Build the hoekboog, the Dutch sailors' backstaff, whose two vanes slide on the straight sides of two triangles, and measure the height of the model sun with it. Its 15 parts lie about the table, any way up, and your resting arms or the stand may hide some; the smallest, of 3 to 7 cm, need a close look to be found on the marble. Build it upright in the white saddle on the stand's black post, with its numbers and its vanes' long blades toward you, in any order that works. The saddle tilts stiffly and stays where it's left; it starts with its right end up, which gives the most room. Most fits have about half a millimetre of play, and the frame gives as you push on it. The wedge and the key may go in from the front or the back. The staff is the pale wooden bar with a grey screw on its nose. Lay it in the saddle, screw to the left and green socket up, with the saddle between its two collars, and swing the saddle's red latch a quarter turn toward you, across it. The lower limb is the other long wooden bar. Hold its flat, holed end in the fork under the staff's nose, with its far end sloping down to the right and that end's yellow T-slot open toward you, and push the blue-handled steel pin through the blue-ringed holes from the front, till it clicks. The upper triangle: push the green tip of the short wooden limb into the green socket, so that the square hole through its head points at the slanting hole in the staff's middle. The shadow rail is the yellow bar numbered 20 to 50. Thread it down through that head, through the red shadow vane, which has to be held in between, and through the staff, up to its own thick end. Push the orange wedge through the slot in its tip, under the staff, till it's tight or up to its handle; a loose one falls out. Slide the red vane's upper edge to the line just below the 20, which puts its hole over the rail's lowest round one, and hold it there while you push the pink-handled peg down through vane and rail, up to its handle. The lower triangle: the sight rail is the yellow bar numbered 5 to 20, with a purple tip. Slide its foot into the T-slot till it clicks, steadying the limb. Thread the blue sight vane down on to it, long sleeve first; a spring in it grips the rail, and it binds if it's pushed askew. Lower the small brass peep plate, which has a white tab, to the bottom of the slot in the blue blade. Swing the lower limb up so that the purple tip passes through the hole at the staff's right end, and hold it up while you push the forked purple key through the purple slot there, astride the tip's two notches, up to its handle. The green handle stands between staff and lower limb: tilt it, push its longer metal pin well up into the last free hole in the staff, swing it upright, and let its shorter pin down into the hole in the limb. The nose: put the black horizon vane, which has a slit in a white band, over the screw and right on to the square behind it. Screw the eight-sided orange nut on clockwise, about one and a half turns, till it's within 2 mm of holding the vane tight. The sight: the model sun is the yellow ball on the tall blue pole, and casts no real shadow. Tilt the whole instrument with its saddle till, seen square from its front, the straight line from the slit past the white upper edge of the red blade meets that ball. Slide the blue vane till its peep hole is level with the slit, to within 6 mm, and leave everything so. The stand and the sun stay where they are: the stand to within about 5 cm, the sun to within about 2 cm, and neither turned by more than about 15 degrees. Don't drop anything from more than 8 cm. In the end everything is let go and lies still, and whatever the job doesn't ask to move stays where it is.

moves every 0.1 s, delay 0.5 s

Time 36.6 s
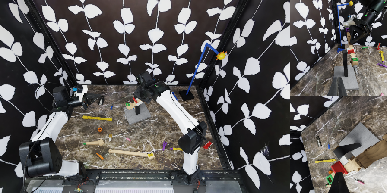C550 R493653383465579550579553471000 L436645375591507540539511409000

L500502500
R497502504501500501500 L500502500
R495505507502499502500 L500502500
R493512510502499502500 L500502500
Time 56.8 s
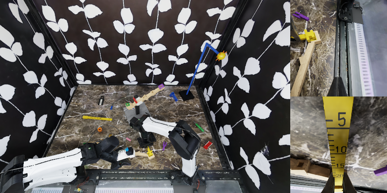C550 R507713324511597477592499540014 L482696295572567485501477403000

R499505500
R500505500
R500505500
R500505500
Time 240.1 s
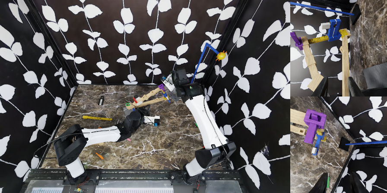C550 R549639382514573567564441550038 L508668370554520581503597474033

R532582501477507510500 L472467503483519485500
R531583500479508512500 L470461500483518482500
R530578494481509513500 L464468498480516480500
R529574489483509514500 L460474498477514478500
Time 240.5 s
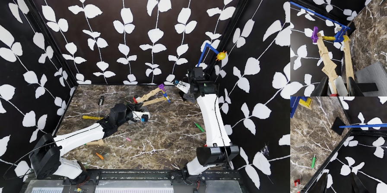C550 R571641379527578557552438559038 L497659368569527567510588454033

R526572483484510514500 L453483497472512476500
R523570479484510515500 L449487496469512474500
R518565475485510515500 L443489491468511473500
R515561472486509515500 L439491487467511473500
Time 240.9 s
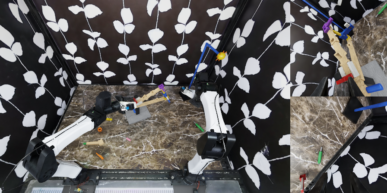C550 R585664379525590536562457565038 L483651374579527555517577438033

R511554470487509514500 L441495485470510475500
R507548470487508513500 L444497484474509477500
R502537474489506511500 L458501488481506484500
R498529477490504509500 L469504494488503490500
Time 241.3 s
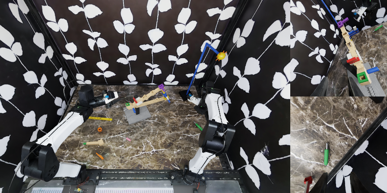C550 R596685375518597519575475561038 L464646377586520547531553421033

R494520481492502507500 L486505497493504494500
R492514484493500506500 L495506499495504496500
R491512486494500506500 L499507500496504497500
R491512486494500505500 L499508501497503498500
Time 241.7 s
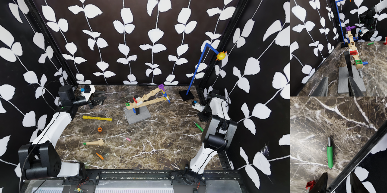C550 R603700368509599508584489554038 L441643376589510544541521411033

R491512485493500505500 L498508502498502499500
R491512485493500505500 L498508503498502499500
R492509487494500505500 L498507502
R494506489495500504500 L499504501
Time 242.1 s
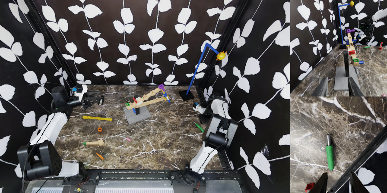C550 R604703367507600506585491552038 L436642375590507542541513410033

R496503492497500502500
R497501495
R498500498
hold
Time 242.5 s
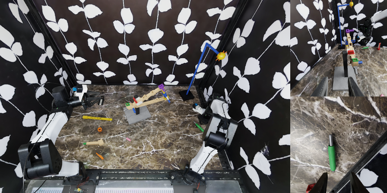C550 R603705366505600504585494552038 L436644375591507541540511409033

R500498501
R500498502
R500498502
R501498501
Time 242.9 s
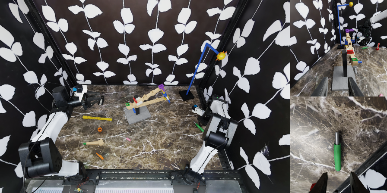C550 R602706363502600500585498552038 L436644375591507540539510408033

R501498501
R501498501
R501498501
R501498501
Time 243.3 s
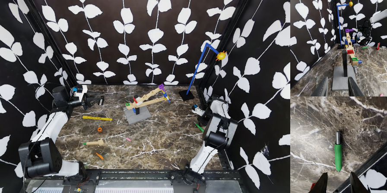C550 R602706363502600500585498552038 L436644375591507540539511409033

R501498501
R501498501
R501498501
R501498501
R501498501
R502505505503499500500
R503511509505498500500
R503519509506498500500
R502525506505498500500
R502525504504499501500
R502521504503499501500
R502519504
R500519502500500501500
R499520499
R499518498
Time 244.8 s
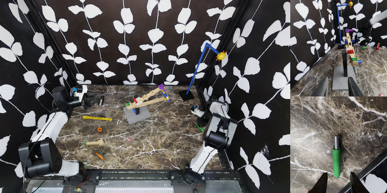C550 R602710364502600503584496554038 L436644375591507540539511409033

R498518496497500502500
R497517495497500502500
R497517495497500502500
R498515495497501502500
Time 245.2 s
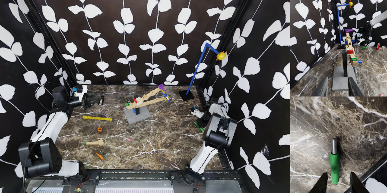C550 R603713365503600506584495554038 L436644375591507540539511409033

R498513497498500502500
R499512498
R499512498
R499512498
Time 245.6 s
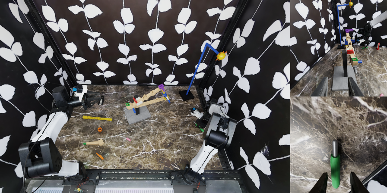C550 R602715364502600505584495554038 L436644375591507540539511409033

R499510497
R499506498
hold
hold
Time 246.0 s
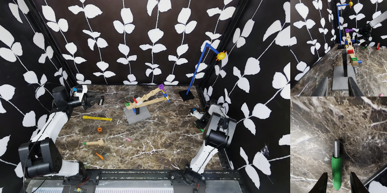C550 R602716364502600505584496554038 L436644375591507540539511409033

hold
R500499500499500500462
R500499500499500500462
R500499500499501500485
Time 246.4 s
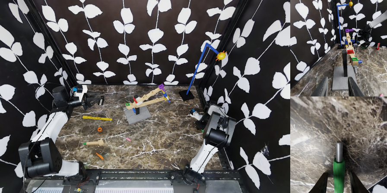C550 R602719363500600503584498554038 L436644375591507540539511409033

R500499500499501500486
R500499500499500500486
hold
hold
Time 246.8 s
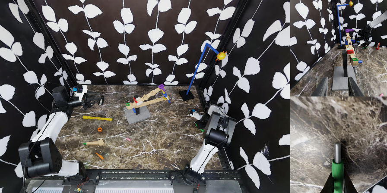C550 R602719363500600503584498554015 L436644375591507540539511409033

hold
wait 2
R499496497499500500490 L504498502507499503500
R497493495498500501490 L508497505514498506500
R498483496 L521496505524499511500
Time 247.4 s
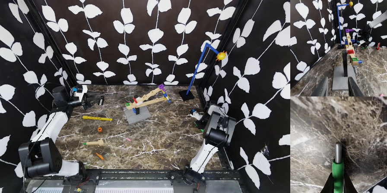C550 R602719363500600503584499554015 L436644375591507540539511409033

R499473499 L534493504533500515500
R497463507506499495490 L546491502540501518500
R493456513511498491490 L551489500544501519500
R479446518520495485490 L552486499546502520500
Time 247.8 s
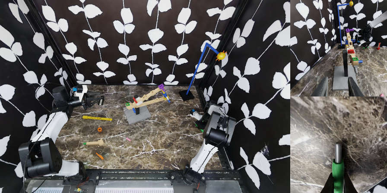C550 R602719362499600502584500554015 L436645376591507541540512409033

R466440522527493481490 L552484499547502520500
R452439519533492480490 L552484499547502520500
R448438518538492481490 L552483500547502519500
R445442516542495486490 L549481500543502516500
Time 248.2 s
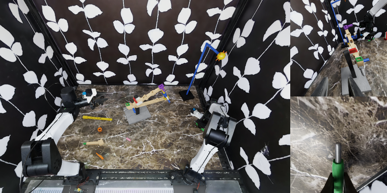C550 R601714363499600501584500554015 L447647377591509541534538414033

R444444516545497490490 L546481502538503514500
R442450515546500498490 L535483502528503509500
R440452514547501505490 L527483500519503505500
R440454516545501514490 L514486500512501502500
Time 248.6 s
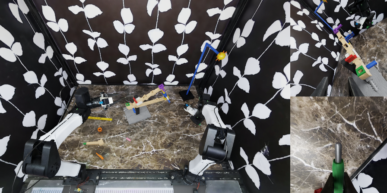C550 R587697366513596525575474561015 L465648374592512538518573434033

R440453518544500520490 L508487500508501500500
R445454528539499525490 L505487500506500499500
R449456534535498529490 L504487500505501499500
R456458540531498530490 L504487500504501499500
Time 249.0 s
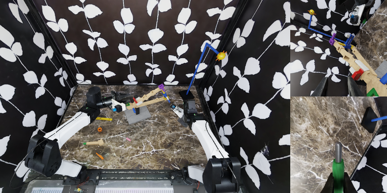C550 R564684366515579559564447556015 L479646373593512536503591460033

R457462540527497529490 L505487499504501499500
R460464535524495528490 L504488499503501499500
R462463530523495526490 L503493499
R466463528523494524490 L501496500
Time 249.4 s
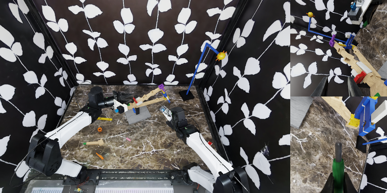C550 R544678368500559581568441543015 L481646373592513536501593464033

R468466527522494521490
R475472527519494517490
R479476527518495514490
R485478523515497510490
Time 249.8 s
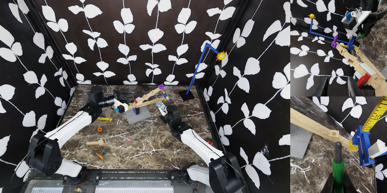C550 R533676378487545588579450537015 L482643373593511536502594467033

R491478521513499508490
R494470515513500508490
R496465511513500508490
R498465508512500507490
